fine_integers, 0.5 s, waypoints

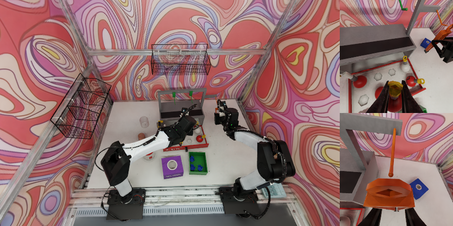R 456 -267 163, 89 4 -44, 9 -99 10, 35. L 334 -36 217, 76 -31 -57, -27 -95 16, 21. Camera -140 69 891, 64 -1 -77, -2 -100 -1
45555,-26744,16271,26356,2013,16381,3509,33389,-3585,21677,25568,-2454,12845,2115

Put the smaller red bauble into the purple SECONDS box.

46790,-26625,16213,26279,1933,16474,3062,26725,-522,23224,24712,-2909,14663,1924
